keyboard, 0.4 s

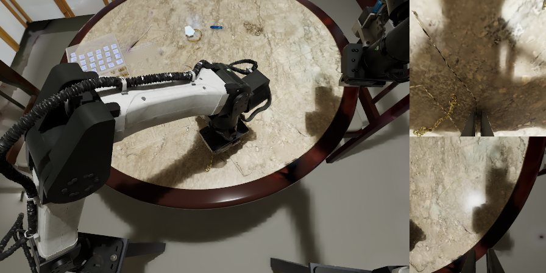R 287 380 315, -1 95 32, 99 4 -10, 13. L 20 536 239, 0 100 0, 85 0 52, 6. Camera 549, -5 89 45, 100 6 0

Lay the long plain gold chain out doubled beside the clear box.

R> a1 w1 x1 L> d1 r13 w2 x6
